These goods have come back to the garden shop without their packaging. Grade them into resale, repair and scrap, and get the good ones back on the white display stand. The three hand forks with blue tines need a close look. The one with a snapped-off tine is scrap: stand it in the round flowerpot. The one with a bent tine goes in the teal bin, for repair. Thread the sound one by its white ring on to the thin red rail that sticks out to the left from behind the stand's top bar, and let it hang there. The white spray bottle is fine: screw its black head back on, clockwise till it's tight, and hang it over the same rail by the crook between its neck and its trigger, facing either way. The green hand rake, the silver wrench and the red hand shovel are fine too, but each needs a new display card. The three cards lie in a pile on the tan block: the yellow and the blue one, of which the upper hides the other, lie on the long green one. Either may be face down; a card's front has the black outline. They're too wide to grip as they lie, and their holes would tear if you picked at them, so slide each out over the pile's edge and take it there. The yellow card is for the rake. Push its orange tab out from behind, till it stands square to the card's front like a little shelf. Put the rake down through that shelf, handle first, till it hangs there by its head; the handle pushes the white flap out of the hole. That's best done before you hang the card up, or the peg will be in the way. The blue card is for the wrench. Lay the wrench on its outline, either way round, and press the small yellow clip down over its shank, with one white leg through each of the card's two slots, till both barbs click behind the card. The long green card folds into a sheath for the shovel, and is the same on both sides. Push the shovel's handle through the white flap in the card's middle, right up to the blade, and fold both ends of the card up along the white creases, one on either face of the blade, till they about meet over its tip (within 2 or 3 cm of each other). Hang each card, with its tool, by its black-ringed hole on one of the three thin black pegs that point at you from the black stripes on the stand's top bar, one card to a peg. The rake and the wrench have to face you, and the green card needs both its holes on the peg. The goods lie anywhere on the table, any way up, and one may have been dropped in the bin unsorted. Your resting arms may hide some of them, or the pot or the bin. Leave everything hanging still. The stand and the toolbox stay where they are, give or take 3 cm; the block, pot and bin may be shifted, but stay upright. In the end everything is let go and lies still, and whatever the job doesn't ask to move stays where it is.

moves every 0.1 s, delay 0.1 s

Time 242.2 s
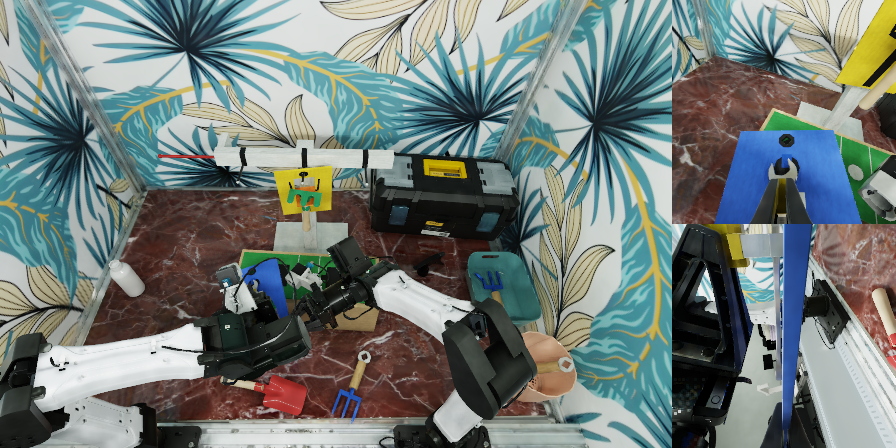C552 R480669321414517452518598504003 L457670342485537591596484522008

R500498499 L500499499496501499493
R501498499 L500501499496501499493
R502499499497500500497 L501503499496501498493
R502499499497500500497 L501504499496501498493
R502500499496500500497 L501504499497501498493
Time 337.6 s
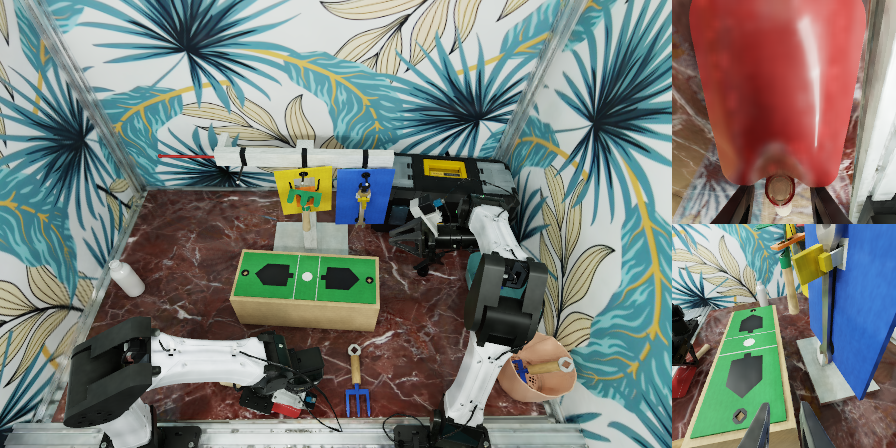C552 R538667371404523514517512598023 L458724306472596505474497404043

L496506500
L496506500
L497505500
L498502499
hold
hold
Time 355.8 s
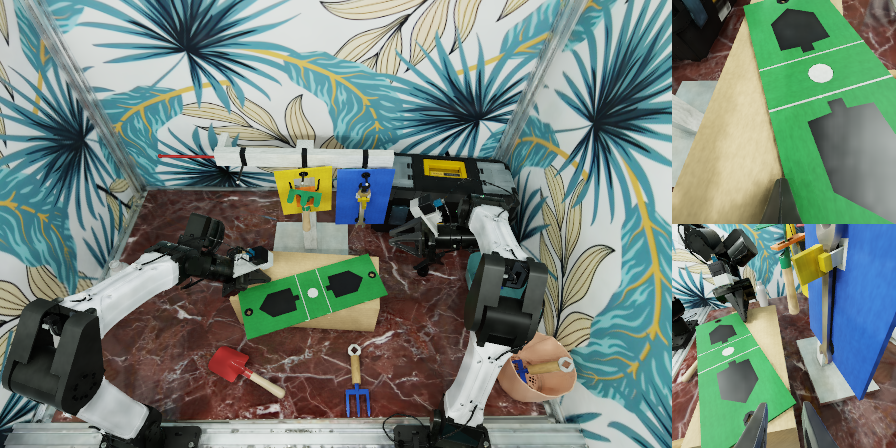C552 R538667370404524514517512598028 L467694359576564507502508400000

R481499466493494491510 L501499511
R474500465490490489510 L501492511503500499500
R466505460485488487505 L502484512504500498500
R467507464481488487500 L503470512504501498500
R470507468479490487500 L503459511505501498500
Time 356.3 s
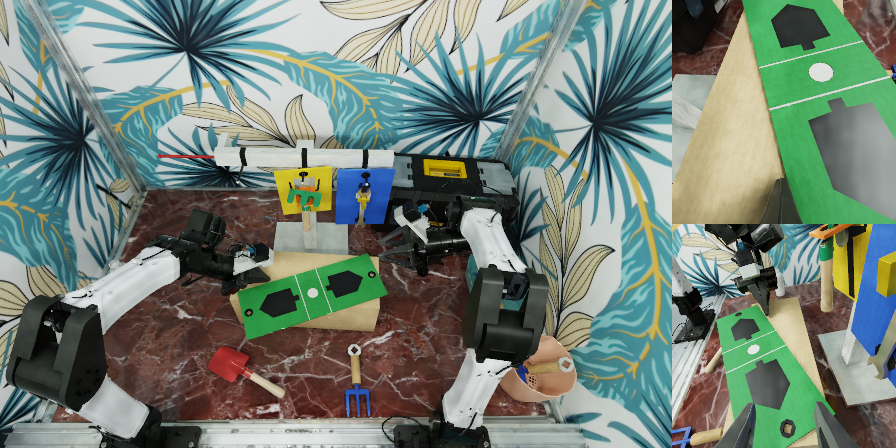C552 R529665360406533503509516598043 L467693359575566505502504400000

R478506477480493488500 L504461505506502500514
R482504484482495489500 L504469497505502502505
R490504490487497492500 L504479480507503510500
R495506493489499494500 L506482469510505516500
R498509495491499496500 L502482459515507522507
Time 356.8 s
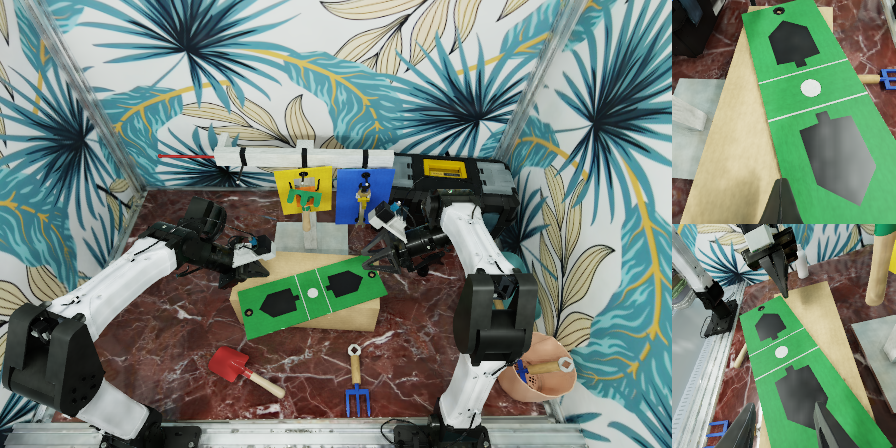C552 R521664355410542490503530595043 L467685355570572503500504400000

R499509496493499496500 L496485455518507527508
R499508496494499497500 L490487462521506528508
R498507496495499497500 L487489471523505527500
R498505497496499498500 L493489487525504522505
R498504498 L501485499527503517500
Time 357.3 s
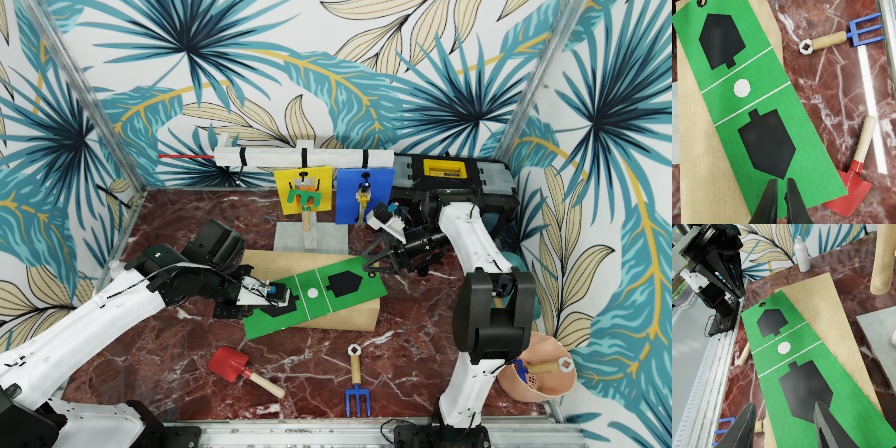C552 R521665354411544488504534594043 L467679335545589512482522404010

R500502499 L519481511529503510506
L534476520531502504505
L550474527533502497507
L562475532533501492500
L567482531532500490505
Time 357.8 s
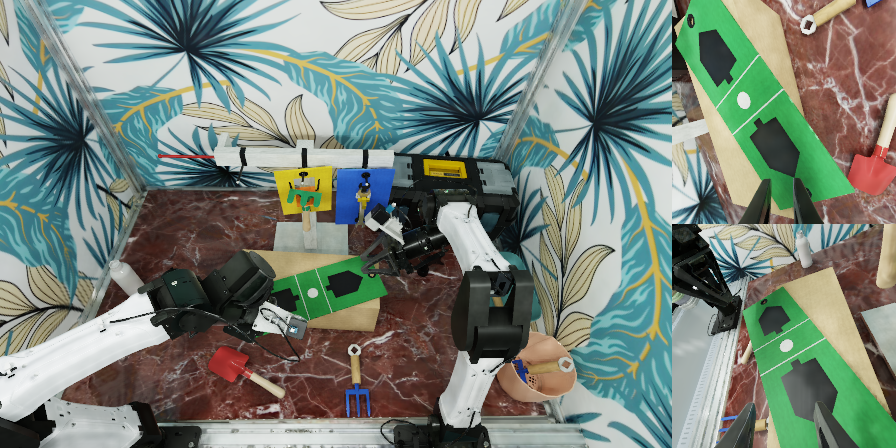C552 R521666354412545486504537593043 L474676333531589534465544417019

L567486527532500489500
L562494519532499490500
L556500514533499492500
L548505508535498493500
L541507505538496494500
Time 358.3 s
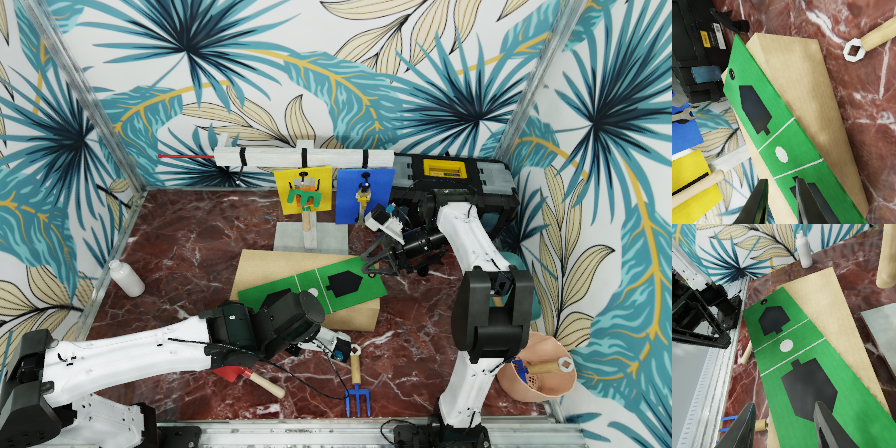C552 R521666354412545486504537593043 L495680336534574558460568438023

L530505502538494493500
L523501502538491491500
L514493505535488488500
L509489506532487485500
L504485509527485481500
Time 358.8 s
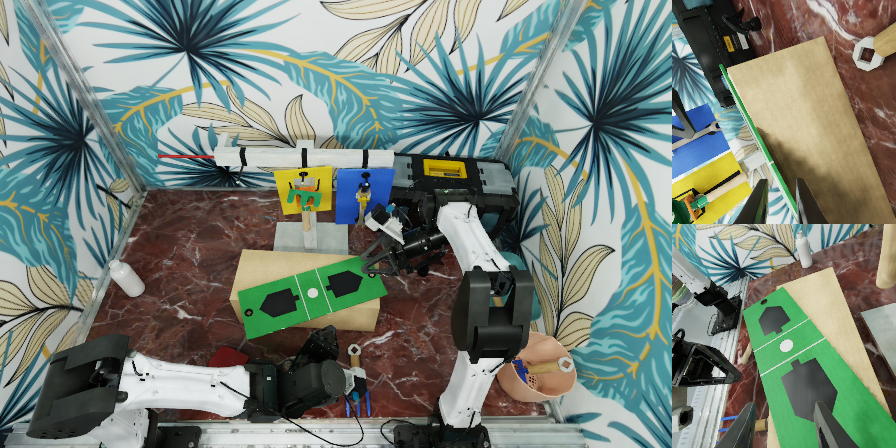C552 R521666354412545486504537593043 L501690332530547583454583469023

L500483509523485479500
L499482510518486477500
L497482510515487476500
L496484509512488476500
L495486509510489477500
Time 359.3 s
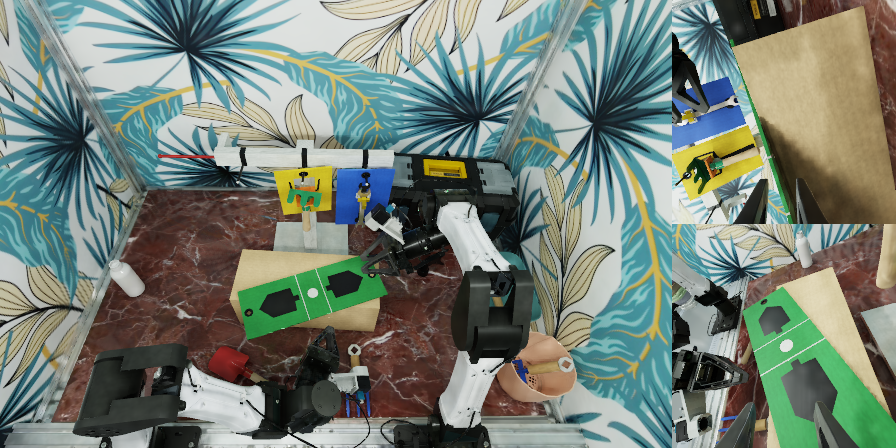C552 R521666354412545486504537593043 L499691334522523595466593485023

L493487508508490478500
L492488508507491478500
L490490508506492479500
L489493508506492480500
L490493511504494482500
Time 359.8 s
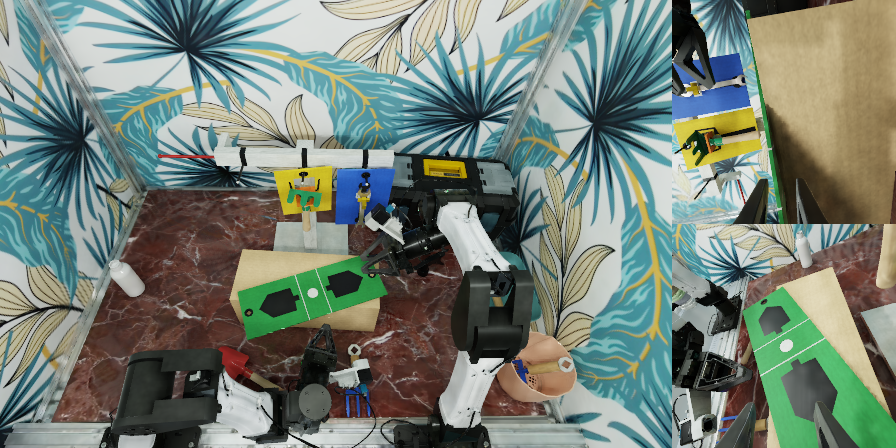C552 R521666354412545486504537593043 L497691335516512598482598491023

L492491515504495484500
L493489514503496487500
L496491510502497489500
L498493506502499491500
L499494505501499492500
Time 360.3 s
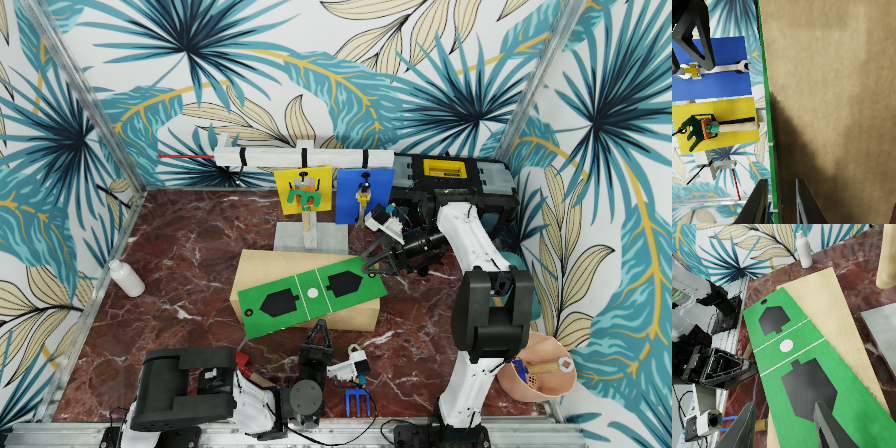C552 R521666354412545486504536593043 L495691337513509599490599493023

L499494505501499492500
L499495505501499493500
L499495504501499493500
L500495503501500494500
L501495501501500495500
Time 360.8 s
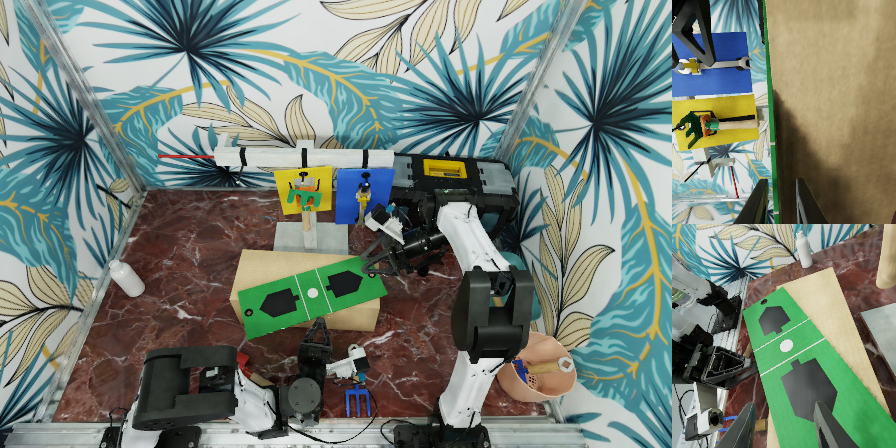C552 R521666354412545486504536593043 L494690338512508599493600493023

L501496500501500496500
L501498500
hold
hold
hold
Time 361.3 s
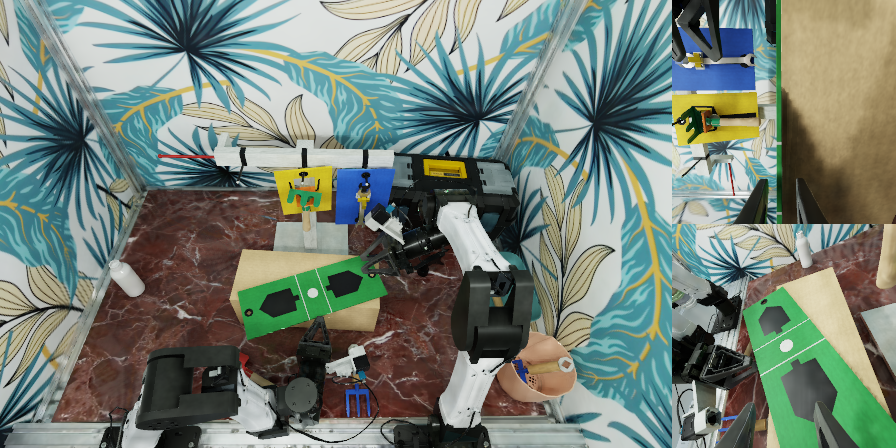C552 R521666354412545486504536593043 L494689339512506599498600494023

hold
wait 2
L501500505
L502500509
L502501512
L502502510
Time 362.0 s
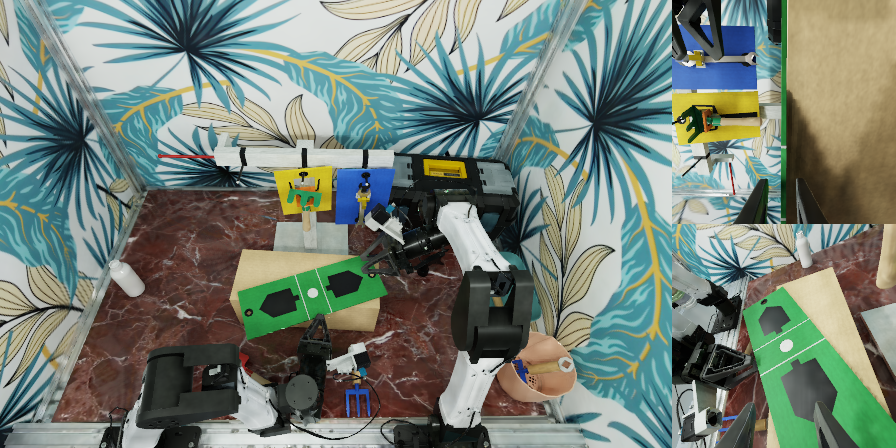C552 R521666354412545486504536593043 L494689340510506599499600494023

L503503508
L504503507
L505503508
L505503509
L504503507
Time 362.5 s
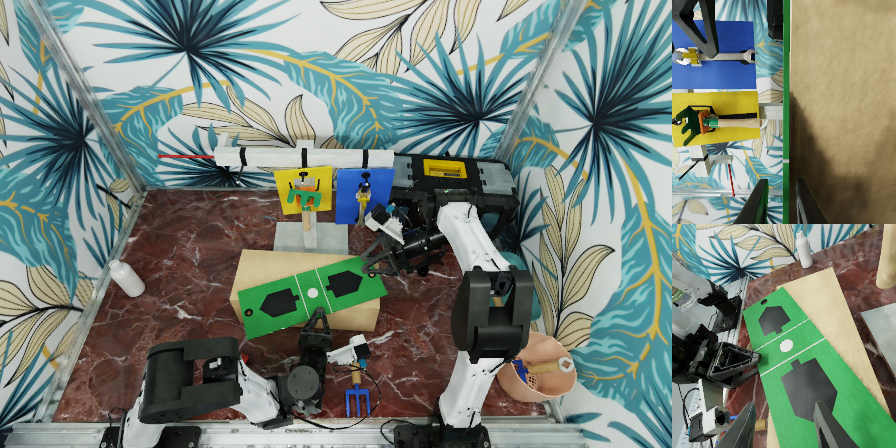C552 R521666354412545486504536593043 L494688344510506599498600494023

L504504504
L504503501
L504503500
L503503500
L503503500
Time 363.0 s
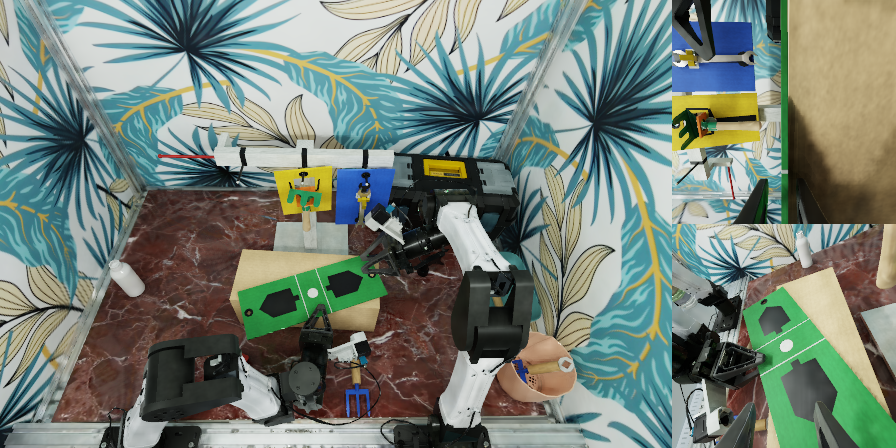C552 R521666354412545486504536593043 L494688345510506599497600494023

L502502500
L501502500
hold
hold
L499500500500499500477
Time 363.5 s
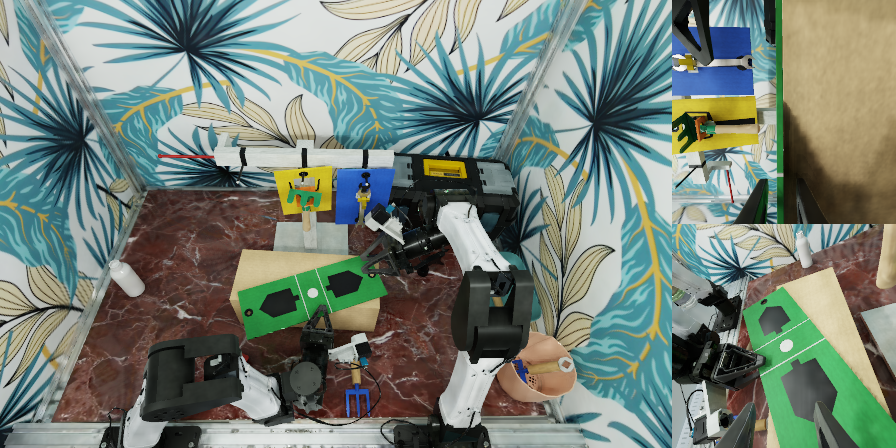C552 R521666354412545486504536593043 L495689345512506599497600494023

L499500500500499500477
L499500500500499500491
L499502500
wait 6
L498491498
L497481496
L492475492500500501497
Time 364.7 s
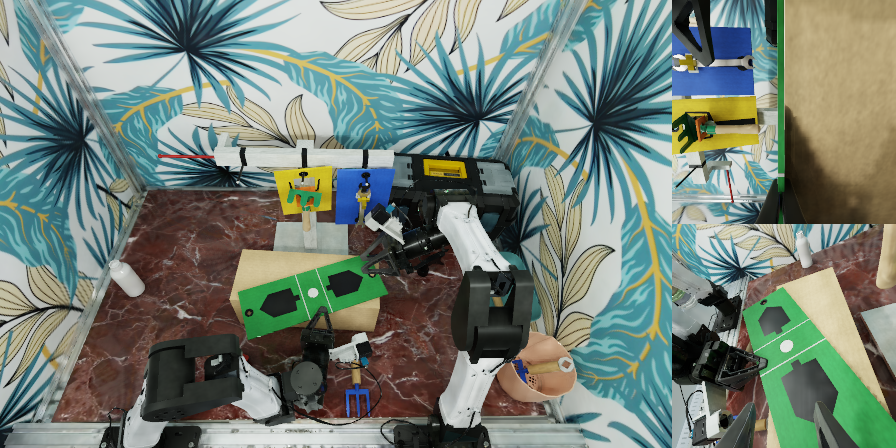C552 R521666354412545486504536593043 L495689345511506599497600494003

L488470488
L476469481500499501497
L468470475501499502497
L461471473
L458470474501498500497
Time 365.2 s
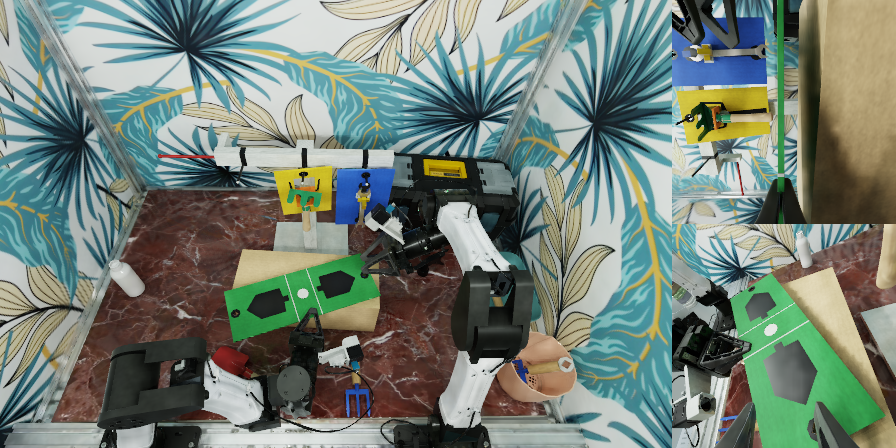C552 R521666354412545486504536593043 L488681340511507599494600493004

L457468478501499495497
L455467480501499492497
L454462485501501483497
L455458489501502476497
L457452498502504465497
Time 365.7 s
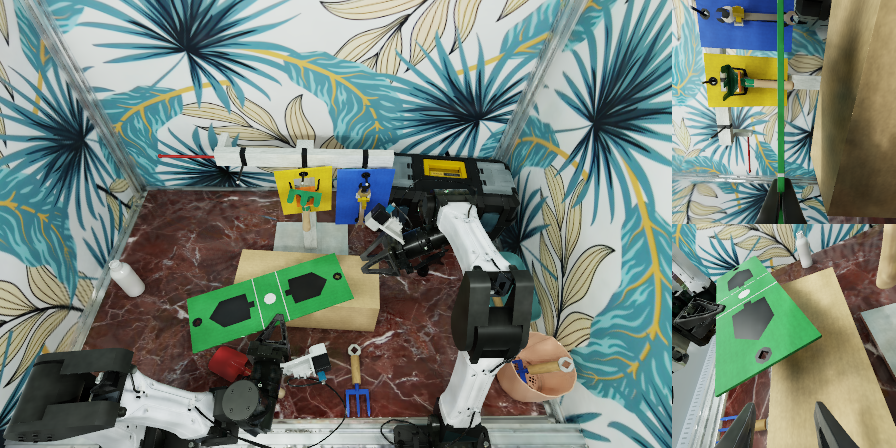C552 R521666354412545486504536593043 L472670332512505599505600495004

L460450504503505458497
L462451511506505455497
L462452517508504453497
L462457521510503455497
L461460522512502456497
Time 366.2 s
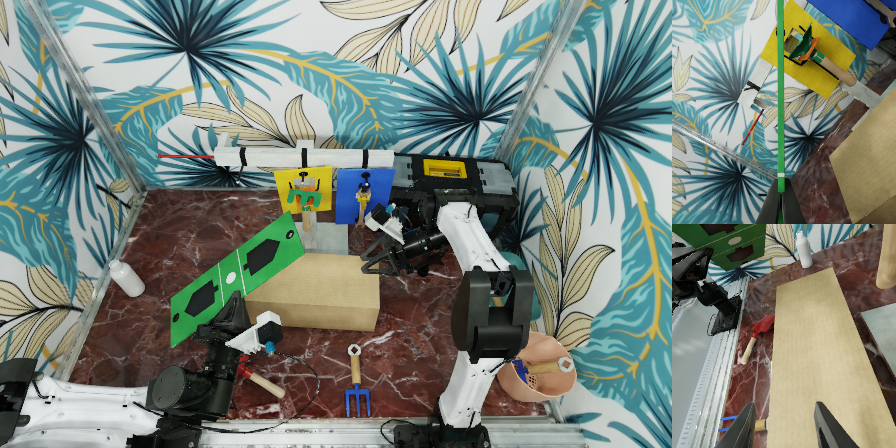C552 R521666354412545486504536593043 L453652337509493599555583500004

L460469524513501460497
L459477526513500464497
L457488529512499468497
L456495531511499470497
L455509534508499473497
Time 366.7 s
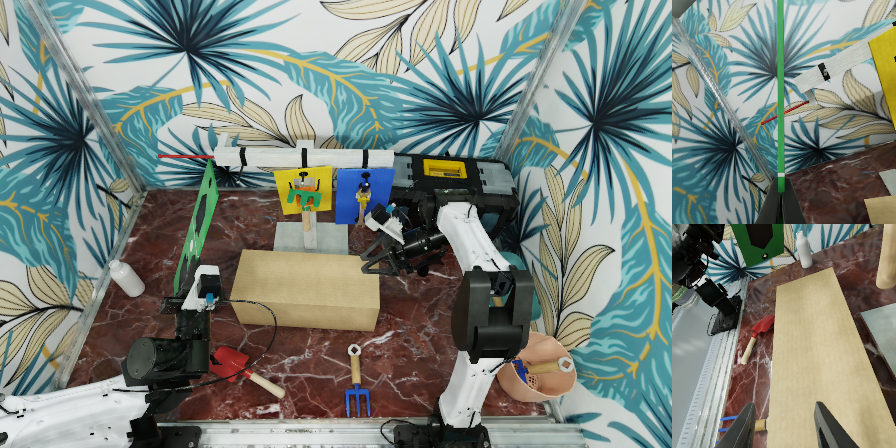C552 R521666354412545486504536593044 L432644349489479597586547520004

L456518536506500474497
L458529540503503473497
L460535542501507471497
L465536542501512467497
L471535541502516464497
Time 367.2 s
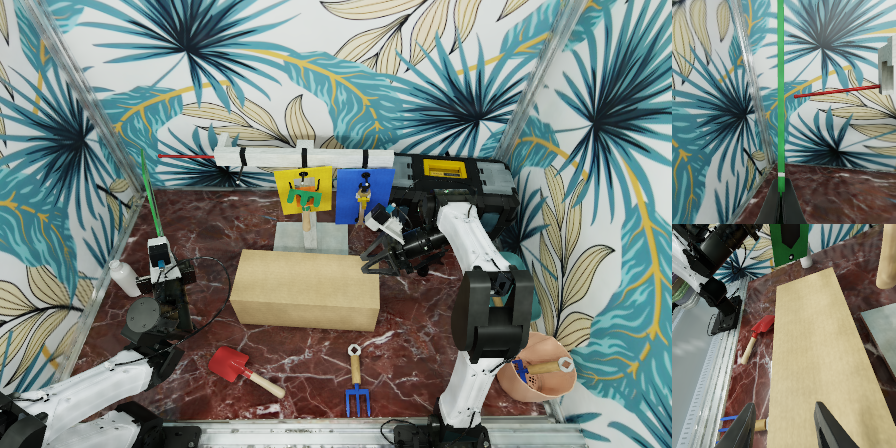C552 R521666354412545486504536593044 L407655365470482594593517533004

L482528541503521460497
L490519541505524457497
L498510539507527455497
L504507537507529454497
L508505533505530454497
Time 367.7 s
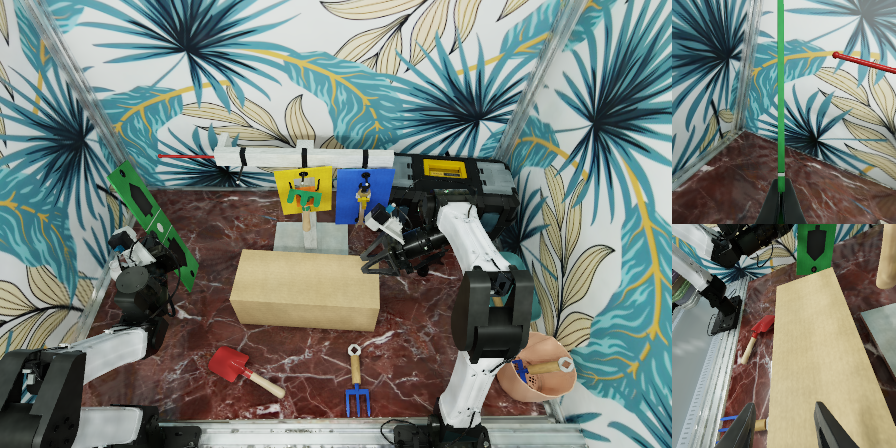C552 R521666354412545486504536593044 L395672382478497598594471520004

L511502529504531455497
L513496521504527462497
L515493515503523470497
L516488507504517481497
L514484503505512490497
